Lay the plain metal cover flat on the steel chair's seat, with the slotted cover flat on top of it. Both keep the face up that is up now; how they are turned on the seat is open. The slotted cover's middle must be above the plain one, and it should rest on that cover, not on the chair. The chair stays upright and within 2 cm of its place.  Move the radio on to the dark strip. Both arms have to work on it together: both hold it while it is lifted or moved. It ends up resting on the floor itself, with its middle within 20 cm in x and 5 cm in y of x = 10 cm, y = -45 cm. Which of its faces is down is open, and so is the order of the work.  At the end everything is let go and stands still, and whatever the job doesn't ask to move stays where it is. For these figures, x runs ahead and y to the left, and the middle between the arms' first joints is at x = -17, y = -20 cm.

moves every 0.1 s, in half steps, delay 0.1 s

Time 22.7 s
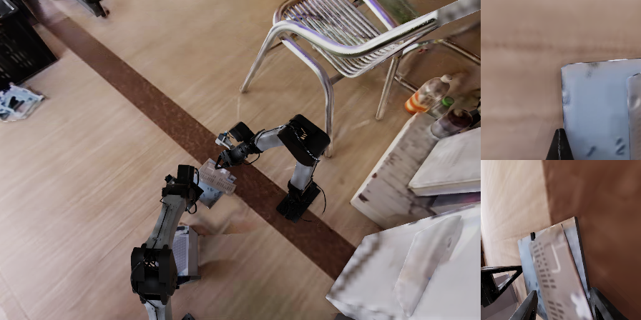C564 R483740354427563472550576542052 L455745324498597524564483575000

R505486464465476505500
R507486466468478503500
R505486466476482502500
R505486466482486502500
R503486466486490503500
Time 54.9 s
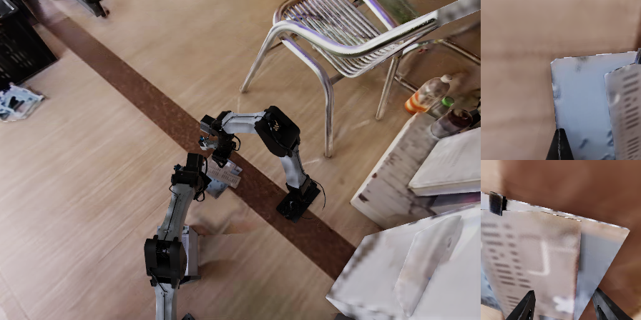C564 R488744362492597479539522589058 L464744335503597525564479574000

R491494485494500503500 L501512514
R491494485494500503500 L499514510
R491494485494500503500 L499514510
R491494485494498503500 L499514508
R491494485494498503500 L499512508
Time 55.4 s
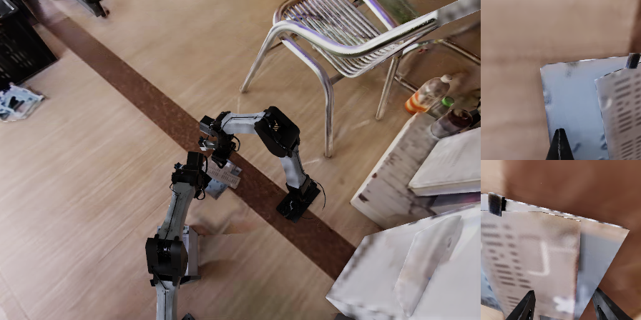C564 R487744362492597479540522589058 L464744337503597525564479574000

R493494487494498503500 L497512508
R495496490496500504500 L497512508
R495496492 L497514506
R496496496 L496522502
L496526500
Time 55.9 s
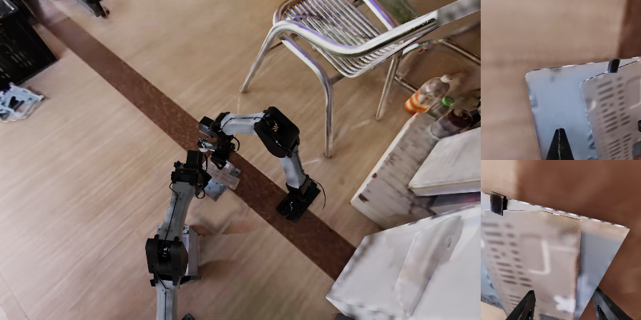C564 R487743360491597477539525589058 L464742338503596526564478573000

L496526500
R502498502 L496526500
R502498504 L496526500
R502498504 L496526500
R502498502 L496526500
L496526500
R502498502 L496526500
L496526500
R500498504 L496526500
R500498504 L499504492498498504500
R500498502 L501482484500498502500
L494478473504498502500
L487468465512498501500
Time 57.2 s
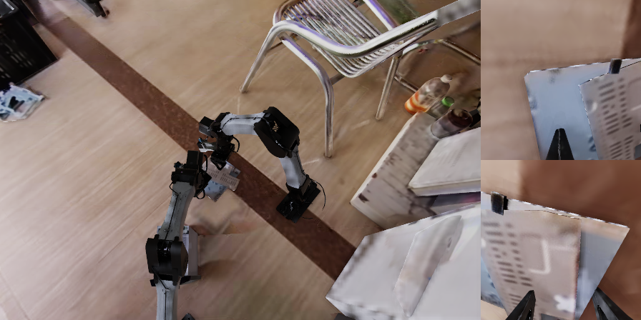C564 R486743360491597476539525589058 L464743337502597525564479574000

L479456464518496500500
L475456470522496498500
L477456486526496498500
L476450502528496498500
L479454512524498498500
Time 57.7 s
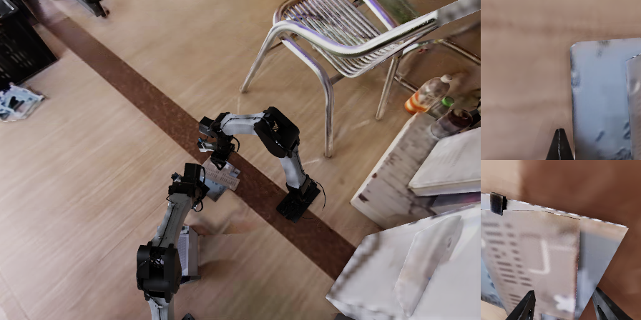C564 R486743360491597476539525589058 L462745326502596526563478574000

L484460517522498500500
L490468517518500500500
L491474513516500499500
L493480511514500499500
L493486507510500501500
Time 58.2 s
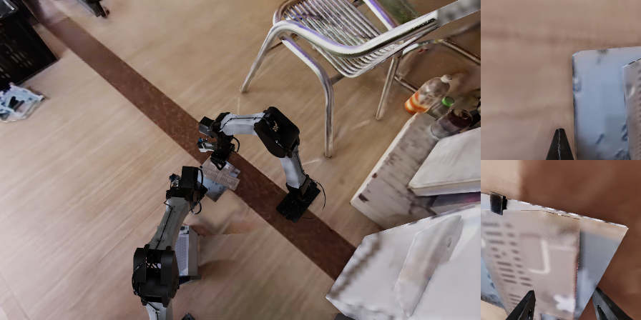C564 R486743360491597476539525589058 L461745328503594533562473573000

L492488505508500501500
L492494503506500501500
L494500503
L494500501
L494504499
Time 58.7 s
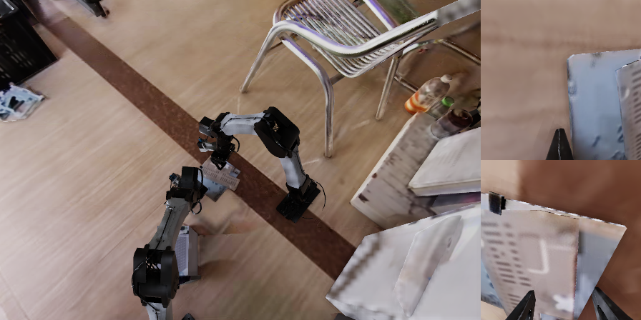C564 R486743360491597477539525589058 L461745329503594535562471573000

L494510499
L494510497
L494510495
L494510495
L495510493
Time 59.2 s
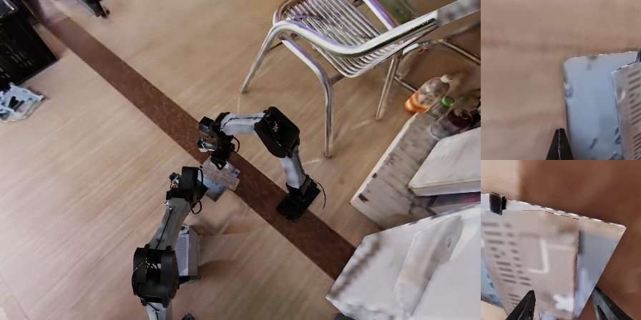C564 R486743360491597477539525589058 L461745330503593536562470572000

L495510493
L495510492
L495510490
L495510490
L495510488
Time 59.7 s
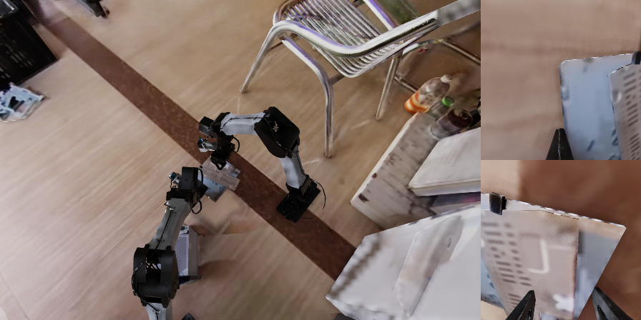C564 R486743360491597477539525589058 L461745330503592538562468572000

L495510488
L495510488
L495510488
L495510488
R500502498 L499508492
R498504496 L502506498
R498506496 L504504502
R499506494 L505502507
R499506492 L507502509
R497504492 L507500511
R495504490 L507500513
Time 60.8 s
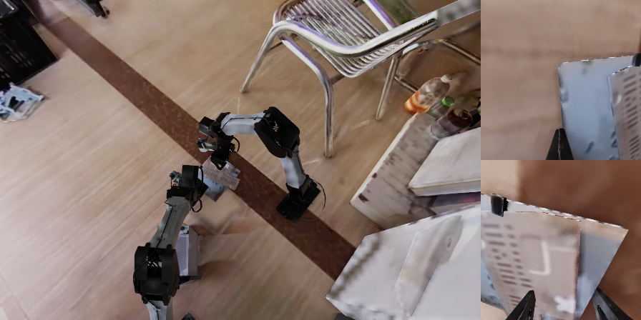C564 R486744360491597477539525589058 L461745331503593536562470572000

R495504488 L507500515
R493504485 L509500517
R491504483 L508500521
R491502483 L506500519
R491502483 L508500519
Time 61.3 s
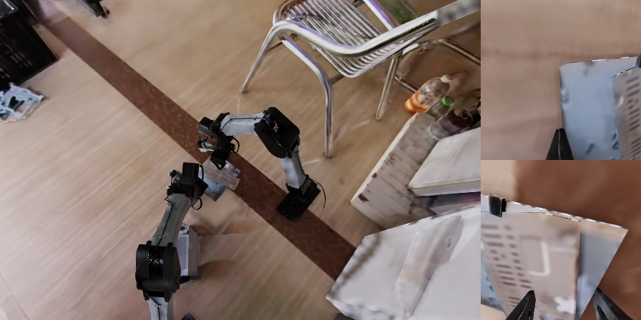C564 R486744360492597479540523589058 L461745332502594533562473573000

R491502483496496504500 L508500519506500499500
R491502483494496503500 L508500519506500499500
R491502483494496503500 L508500519506500499500
R491502483496496504500 L508500519506500499500
R493502483496498504500 L509500517506500499500
R493502485494498503500 L508500519508500499500
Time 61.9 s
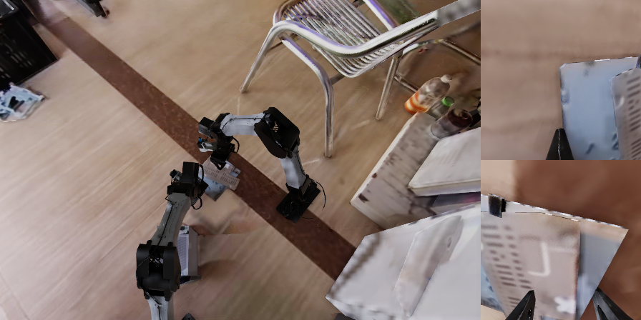C564 R486744360492597479540522589058 L461745332502594533562473573000

R493502485494498501500 L508500519508500499500
R493502485494498501500 L509500517508500499500
R493502485494498501500 L508500519508500499500
R493502485494498501500 L509500517508500499500
R493502485494498501500 L509500517508500499500
R493502485494498501500 L509500517508500499500
R493502485494498501500 L509500517508500499500
R493502485494498501500 L509500517508500499500
R493502485494498501500 L508500519508500501500
R493502485494498501500 L509500517508500499500
R490498481494498501500 L509500517508500499500
R488496479494498501500 L508500519508500501500
R484494475494498501500 L508500519508500501500
R482492472492498503500 L509500517508500499500
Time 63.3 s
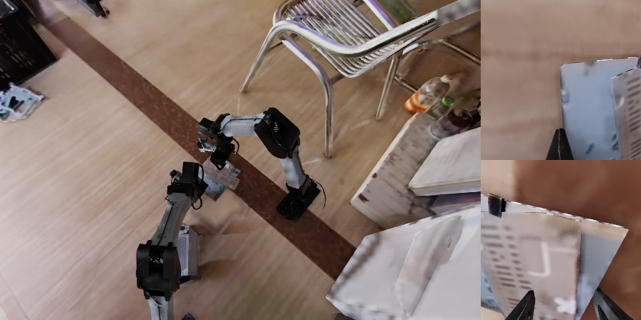C564 R486744360492598481540521589059 L460745332502595533562473574000

R481490470492498503500 L508500519508502499500
R481488468490498505500 L510500519508502499500
R481488470490498505500 L510500519508502499500
R481488470490496505500 L510500519508502499500
R480488472487496507500 L512500519508502497500
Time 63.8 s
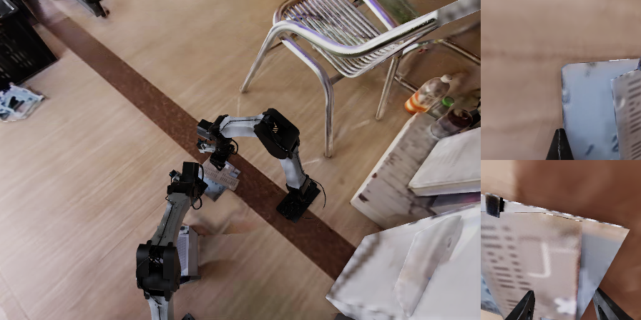C564 R486744360493598482541519589059 L460745332501595532562474574000

R480488472487496507500 L512500519508502497500
R480488472487496507500 L512500519508502497500
R480488472487496507500 L512500519508502497500
R482488472487496507500 L512500519508502497500
R480488472487496507500 L512500519508502497500
R480488472487496507500 L512500519508502497500
R480488472487496507500 L512500519508502497500
R480488472487496507500 L512500519508502497500
R480488472487496507500 L512500519508502497500
R482488472487496507500 L514500519508502497500
R480484472487496507500 L512500519508502497500
R481480470487496507500 L514500519508502497500
R481478470487496507500 L512500519508502497500
R479474470487496507500 L512500519508502497500
R478470472487496507500 L514500521508502497500
R476468474489496509500 L514500521508502497500
R476468476489496509500 L514500521508502495500
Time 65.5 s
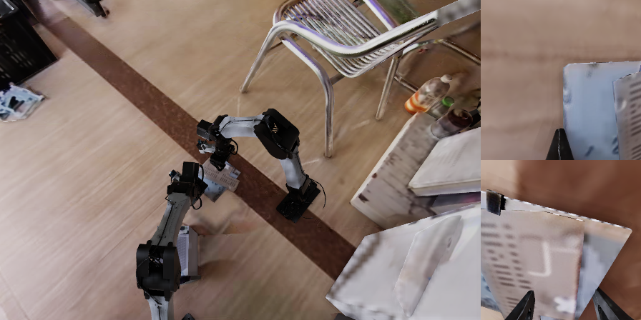C564 R487743359495598481541519589059 L459745331500595532562475575000

R476468476489498511500 L516500521510502495500
R474464478489498511500 L516500523510502495500
R474464480491498511500 L516500523510502495500
R474466480491496513500 L516500521510502495500
R474472482491496513500 L516500521510502495500
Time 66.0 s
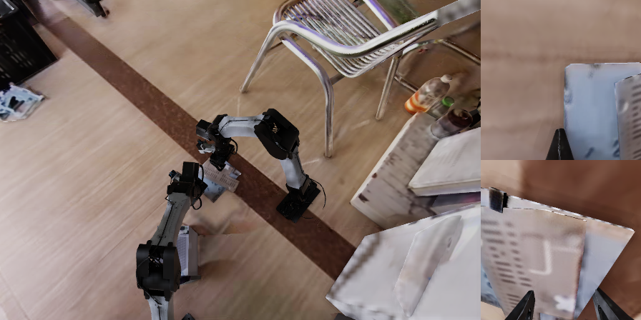C564 R487742358496598481542519589059 L459745331499595532562476575000

R474474482491496513500 L516500523510502495500
R474474482491496513500 L516500521510504495500
R474474482491496513500 L516500521510502495500
R474474482491496513500 L516500521510502495500
R474474482491496513500 L516500523510502495500
R474474482491496513500 L516500521510502495500
R474474482491496513500 L516500521510502495500
R474474482491496513500 L516500521510502495500
R474474482491496513500 L516500521510504495500
R474474482491496513500 L516500523510504495500
R474474482491496513500 L516500521510502495500
R474474482491496513500 L516500521510502495500
R474474482491496513500 L516500521510502495500
R500500500500500500500 L516500523510502495500
L516500521510502495500
L516500521510504495500
L516500521510504495500
L516500521510502495500
L516500521510502495500
R489494493 L516500521510502495500
R481490484 L516500521510504495500
R467490485501500512500 L516500523510504495500
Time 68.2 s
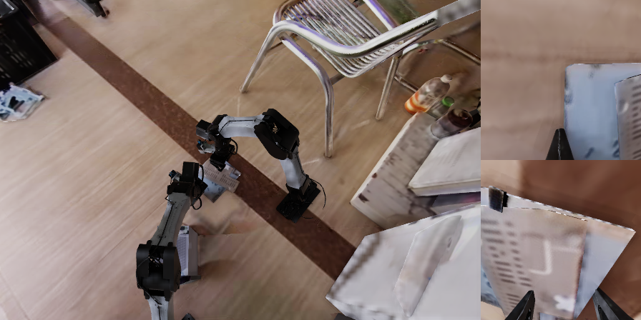C564 R487742358497598481542518589059 L459745331499595532562476575000

R451488486498498524500 L516500521510502495500
R449484487497498532500 L516500521510502495500
R449480487495498538500 L516500523510502495500
R455472484495498540500 L518500524510504495500
R455468484492496541500 L518500524510504495500
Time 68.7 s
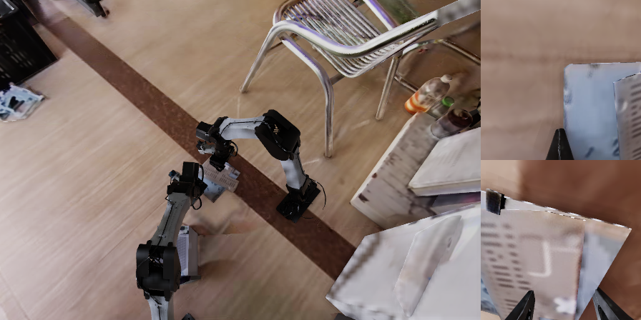C564 R486743358493599486542516590059 L459745331499595532562476575000

R457466482488496543500 L518500524510504495500
R459468482486496543500 L518500524511504493500
R459468482486494543500 L518500524511504493500
R461468483488494541500 L518500524511504493500
R461466483488492541500 L518500524511504493500
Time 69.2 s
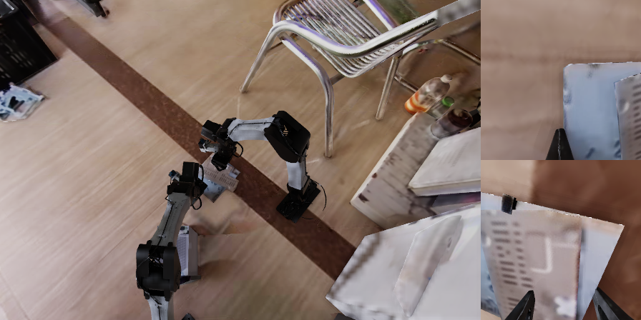C564 R486742359481597488541519589059 L459745331499595532562476575000

R461466483488492543500 L518500524511504493500
R461466485488494543500 L518500524510504495500
R461466487490496543500 L518500524511504493500
R461466489490498541500 L518500524511504493500
R461466491492500541500 L518500524511504493500
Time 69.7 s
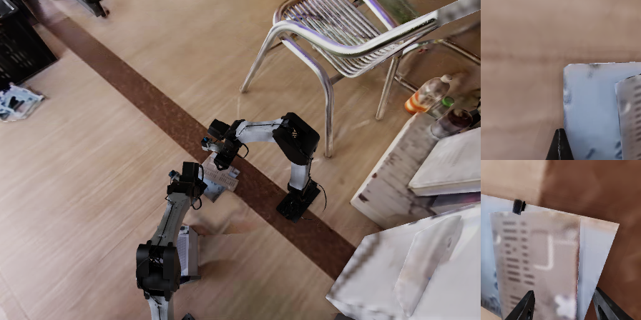C564 R486740358469594489539524589059 L459745331499595532562476575000

R461466491492502541500 L518500524510504495500
R463466491492502541500 L518500524511504493500
R463464491494502542500 L518500524511504493500
R465464491494502542500 L518500524511504493500
R465464491494500542500 L518500524511504493500
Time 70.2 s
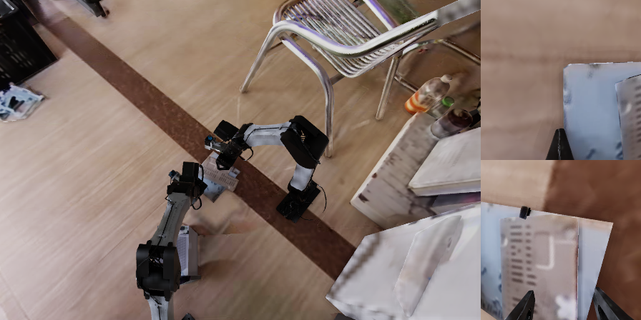C564 R486740358457590492539526588059 L459745331499595532562476575000

R465464491495500540500 L518500524511504493500
R467464491495500540500 L518500524511504493500
R469464491497500540500 L518500524511504493500
R473466492497504538500 L518500524511504493500
R474468494495508534500 L518500524511504493500
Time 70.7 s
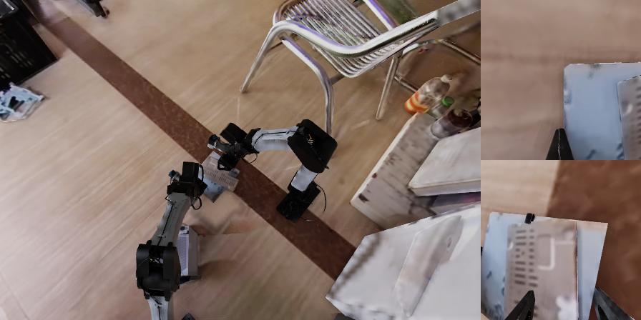C564 R486739358446584497540529587059 L459745331499595532562476575000

R474472496493514530500 L518500524510504495500
R472474498494518526500 L518500522511504493500
R472472500496518526500 L518500524511504493500
R468468501500518526500 L518500524511504493500
R466466503502518528500 L518500524511504493500
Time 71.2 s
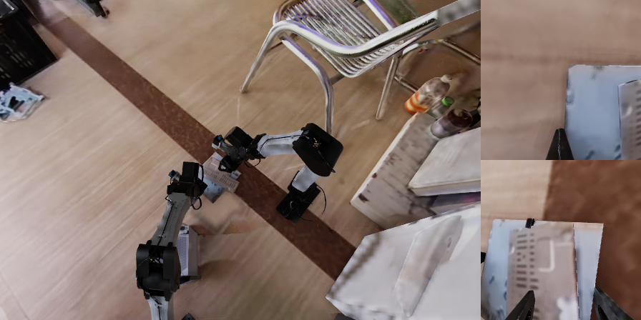C564 R487740357441580502547533582059 L459745331499595532562476575000

R463462505504518528500 L518500524511504493500
R463460507506518529500 L518500524511504493500
R461458509507516531500 L518500522511504493500
R459456510509516533500 L520500522511504493500
R457454514509518533500 L520500522511504493500
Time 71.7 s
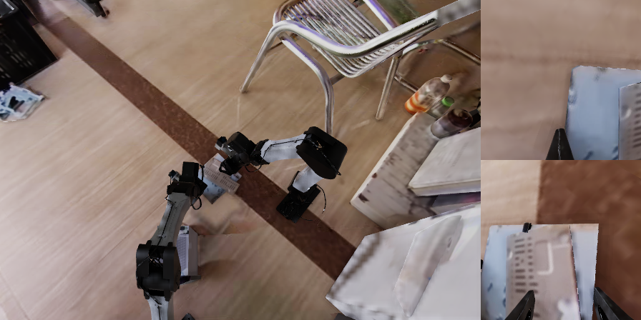C564 R488741356439579509556534576059 L459745331498595532562476575000

R457450514511518533500 L520500524511504493500
R454446516511518535500 L520500524511504493500
R457448512509518535500 L520500522511504493500
R459450510507516535500 L520500522511504493500
R459450508501514534500 L520500522511504493500
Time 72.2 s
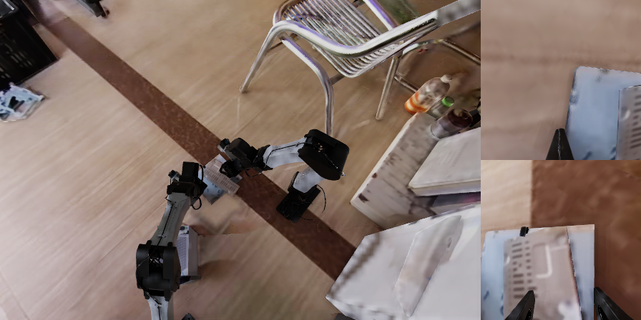C564 R489742355438577518563534570059 L459745331498595532562476575000

R459448508497514534500 L520500522511504493500
R457446512497514536500 L520500522511504493500
R457444514499514536500 L520500522511504493500
R457446514501512534500 L520500522511504493500
R459446512501510532500 L520500522511504493500
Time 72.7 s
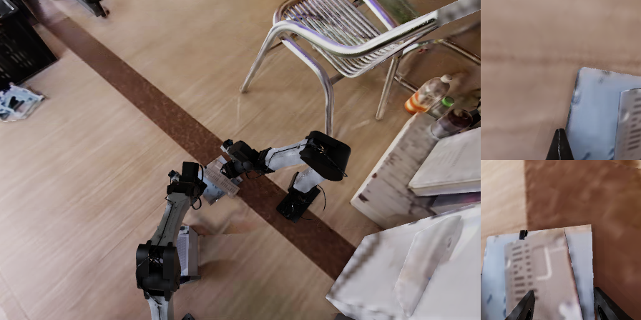C564 R490742354437575520567540562059 L459745331498595532562476575000

R459448512503508532500 L522500522511504493500
R461450513503506530500 L522500522511504493500
R461452511506502529500 L522500522509504493500
R461454511506500525500 L522500522509504493500
R461454511506498525500 L522500522511504493500
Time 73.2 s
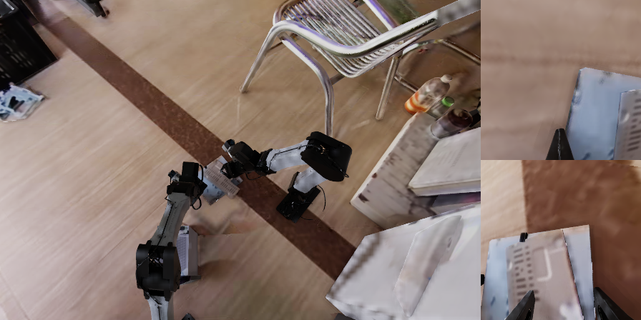C564 R490742354436574521568542560059 L458745331498595532562476575000

R461454511506498525500 L522500522509504493500
R461454511506498525500 L522500522509504493500
R461454511506498525500 L522500522511504493500
R461454511506498525500 L522500522511504493500
R461454511506498525500 L522500522511504493500
R463454511506498525500 L522500522509504493500
R463456509506498523500 L524500522509504491500
R467460509506500521500 L526500522509504491500
R471466508504498518500 L528500523509506491500
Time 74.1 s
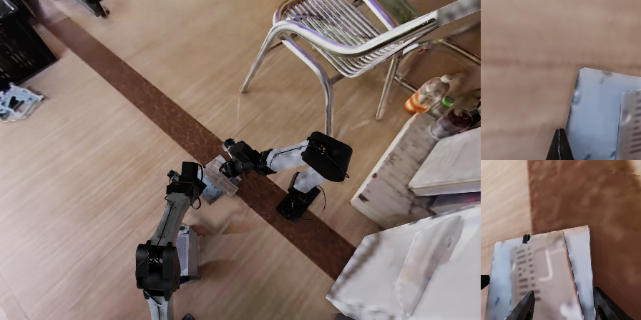C564 R488740354433571522567544560059 L457745331497595532561477576000

R475472506503498514500 L532500523511506491500
R478474504503498514500 L532500523511506489500
R478476504503498512500 L532500523509506489500
R480476504503498512500 L532500523509506489500
R480476504503498512500 L534500523511506489500
R480476504503498512500 L534500523511506489500
R480476504503498512500 L532500523509506489500
R480476504503498512500 L534500523509506489500
R480476504503498512500 L534500523509506489500
R480476504503498512500 L534500523511506489500
R480476504503498512500 L534500523511506489500
R480476504503498512500 L534500523511506489500
R475476486493490511500 L534500523509506489500
R469474467483482511500 L534500523509506489500
R471474465475478512500 L534500523511506489500
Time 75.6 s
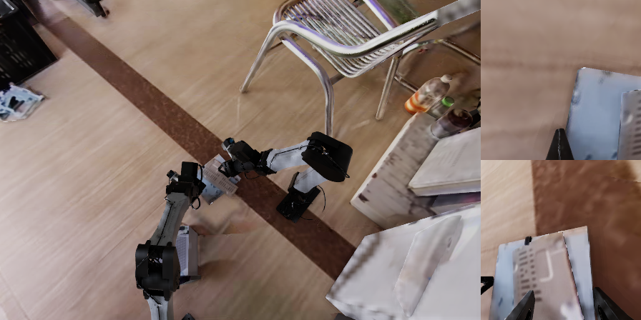C564 R487739355432570522566545560059 L457745331496595531561478576000

R471474463469474513500 L534500523511506489500
R475476468467474515500 L540500524511508487500
R477476468469476513500 L542500524511508487500
R477478468469476513500 L542500524511508487500
R479478470471476513500 L542500524511508487500
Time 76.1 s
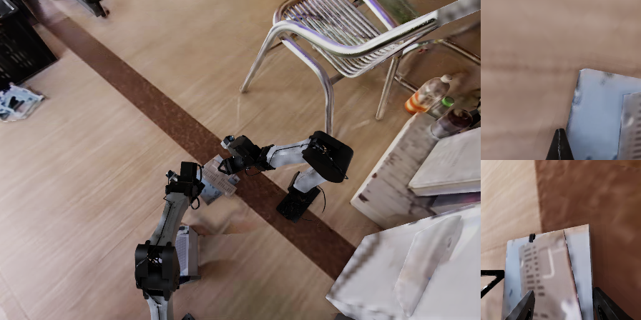C564 R487738354430571511563553557059 L456745331495595531561479576000

R479482470469476513500 L544500524511508487500
R483484468469476511500 L544500524511508485500
R485486469469476509500 L546500524511510485500
R487486469467476509500 L546500526511510485500
R490490471469476507500 L548500524511510485500
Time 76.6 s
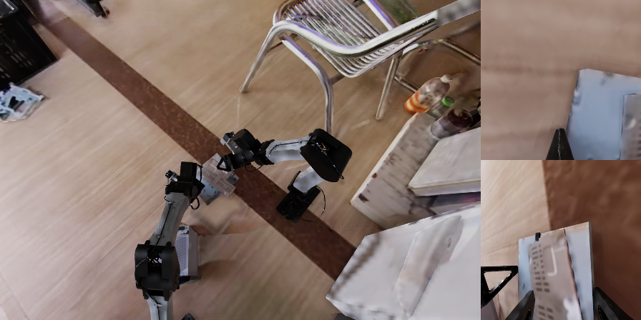C564 R485735353426567498556564552059 L455745331494595531561479577000

R506504482472482502500 L546500524511510485500
R518520498476490494500 L544500520509508485500
R528530506479494488500 L537500511505508488500
R529534513481496484500 L528500502501506492500
R531536517483496482500 L516502495
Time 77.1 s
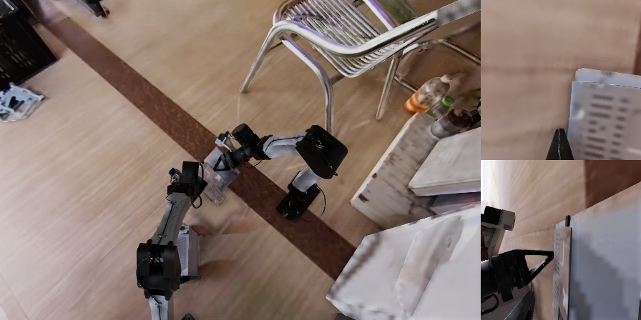C564 R482729348421556475541578547059 L459745335499593537562471573000

R530538519485498483500 L510502495
R531540517484498480500 L509502493
R533540517484498480500 L507502493
R533540517482500478500 L505502492
R533540515482500478495 L503502492
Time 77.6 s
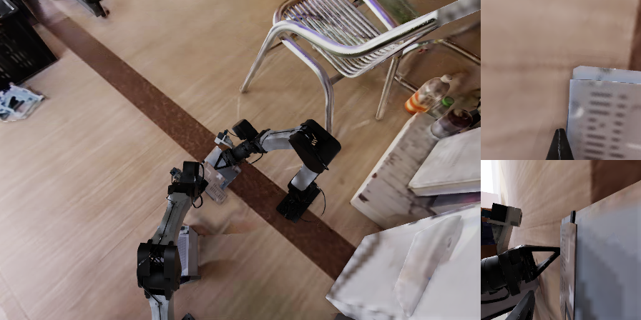C564 R483729348422551464536584541059 L461745335502593537562470572000

R533542513482500478495 L501500494
R533542513482498478495 L501500494
R533540515482498480500 L499500494
R531538515481498482500 L499500494
R529536515483496484500 L497500494
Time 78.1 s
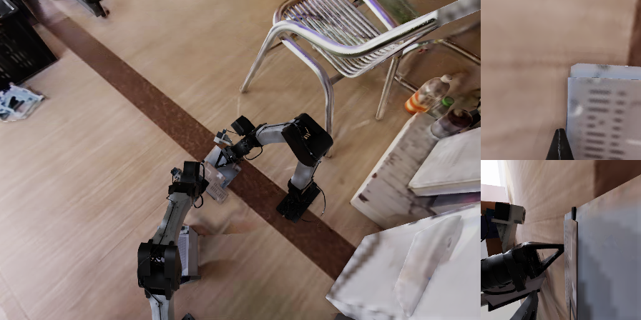C564 R483728350424546453532588534052 L462745335502593537562469572000

R527538510485494487500 L494500495
R526536506487492489500 L494500495
R528538500485492489493 L492500495
R528536498483492488493 L492500495
R528536500483494488493 L492500495
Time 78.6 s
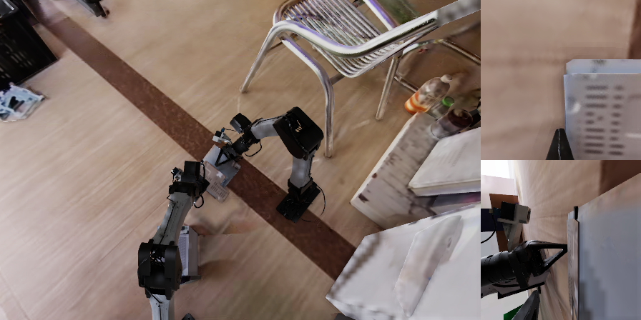C564 R482729351426539446526591531048 L462745335503593537562470572000

R526536502483494486500 L494500495
R522536500483494486500 L494500495
R518536498485496487500 L494500495
R521536494485496487500 L494500495
R521538492485496485500 L494500495
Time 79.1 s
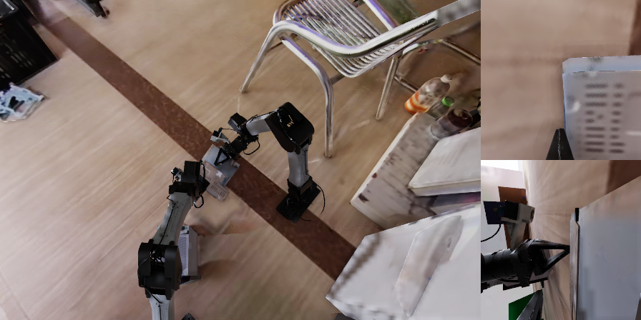C564 R481730352427533440519594528043 L462745335503593537562470572000

R519538494485496483494 L496500496
R521540492488496481494 L496500496
R521540492488496479500 L496500498
R521540492488496479500 L496500498
R523542494490498477500 L496500496
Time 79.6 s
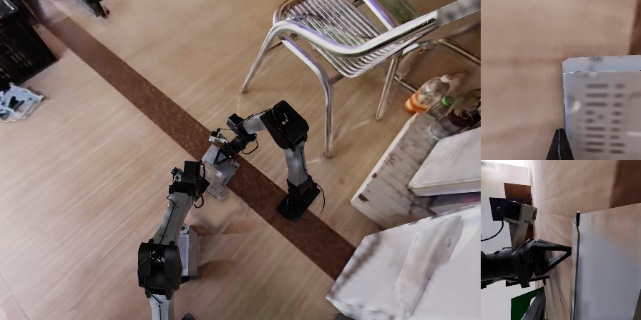C564 R479731352428529437515595526038 L462745335503593537562470572000

R525544494490500475500 L496500498
R527544492490500473500 L496500498
R527542492490500473500 L496500498
R529542492490500473500 L498500498
R529542490490500471500
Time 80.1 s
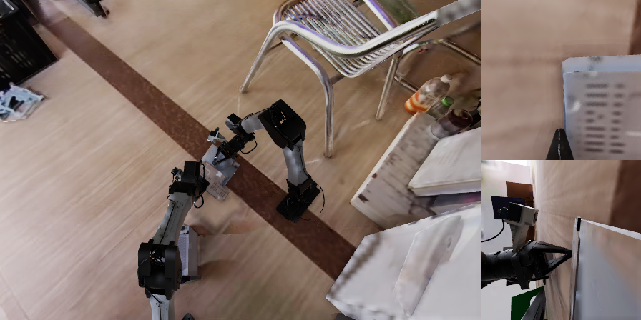C564 R478731353428527436513596526038 L462745335503593537562470572000

R529542490490500471500
R529542490490502471500
R529540490492502473500
R527532492494502475500
R525526494496502480500
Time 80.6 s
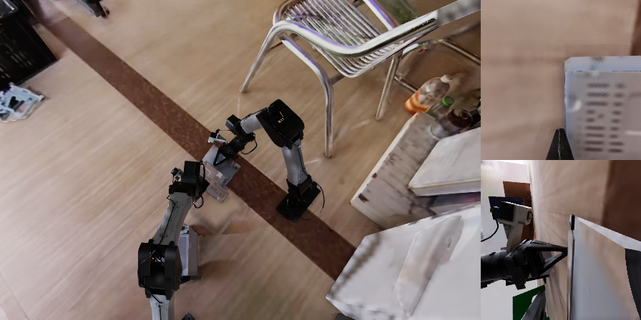C564 R479733352430529435517595524038 L462745335502593536563470572000

R521518494495502484500
R515510493495500490500
R508504497496500496500
hold
hold
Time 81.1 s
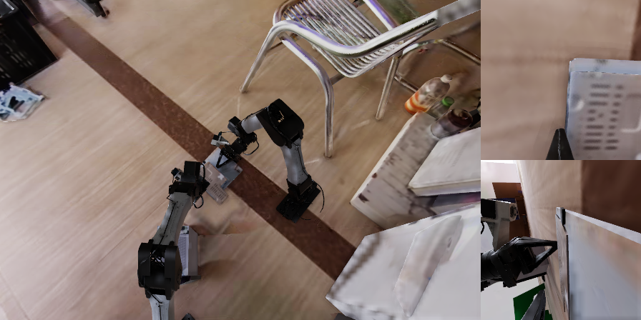C564 R483736352432534435525594522038 L462745335502593536563471572000

R498496498
R498496498
R498496500
R498496500
R498496500
R498496500
R498496500
R498496500
R496498498498500502507
R494500497496500504507
R494500497495500506512
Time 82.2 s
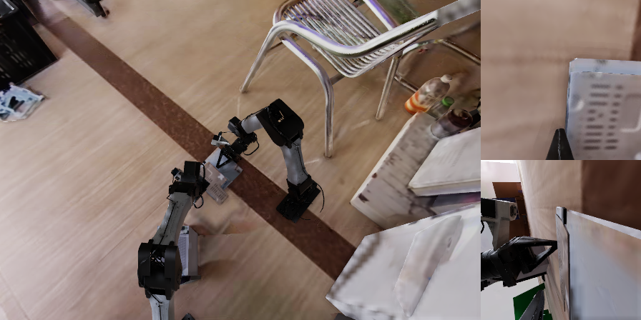C564 R482736352432533435525594522042 L462745335502593536563471572000

R494502497495500506508
R492500497495500508512
R492498497495500510508
R492498499495500512510
R492496499495500512506
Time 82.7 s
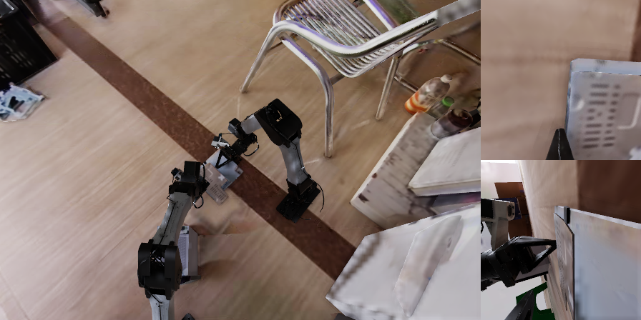C564 R483737351432531434525595519061 L462745334502593536562471572000

R494498501497500510500
R496502504499500508500
R496502504
R496502504
R496502504
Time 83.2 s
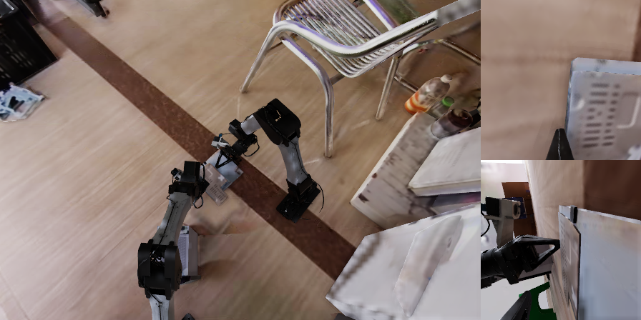C564 R482737351431527433521596517065 L462745334502593535562471573000

R496502504
R496502504
R496502504
R496504504
R496504502
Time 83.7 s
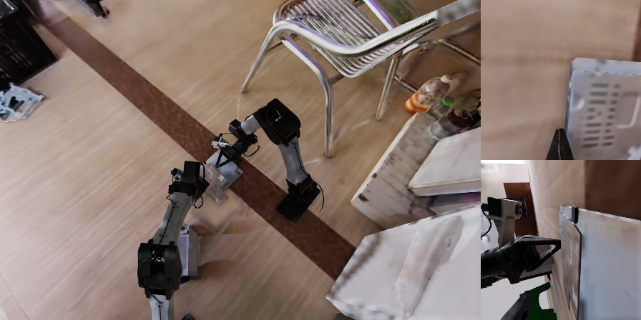C564 R482737351430526433520597517065 L461745334502593535562471573000

R496504502
R498504502
R498506500
R498506500
R498504500
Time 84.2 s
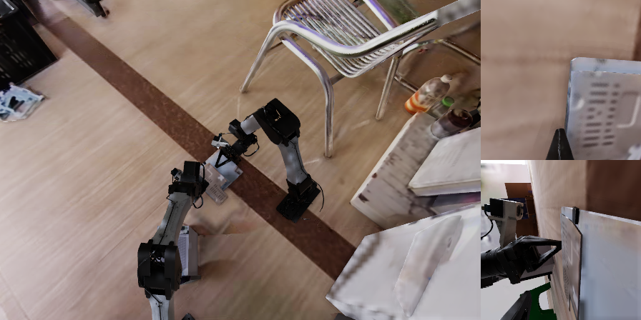C564 R482737351430525433519597517065 L461745334502594535562471573000

R500504498
R500504498
R500504498
R502504498 L500488502
R502504498 L498476500
R502504498 L499458514514498497500
R500504498 L499440530526494496500
R502504498 L506428541539492493500
R502504498 L511416553549490492500
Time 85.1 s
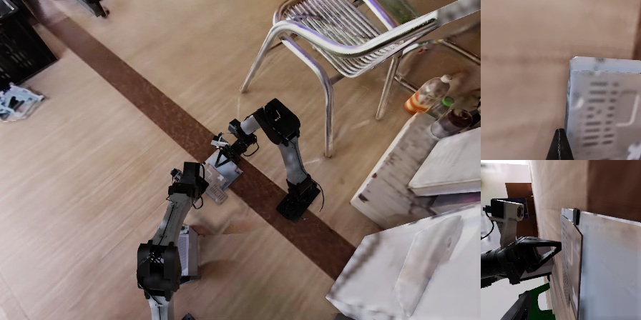C564 R481737351430525433518597518065 L461745334502593537562470573000

R502504498 L517414556551490490500
R502504498 L525412558551492490500
R504504498 L529418555549494492500
R504504498 L533426553545498494500
R502504498 L534436547539500493500
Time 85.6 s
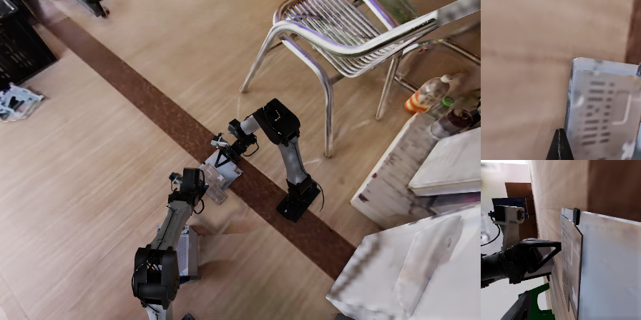C564 R481737351430525433518597518065 L461744334501588547557461573000

R502504498 L537448541533504495500
R502504498 L535456537529506494500
R502504498 L535462535525506494500
R502504498 L535462535523506494500
R502502498 L535468535521506494500
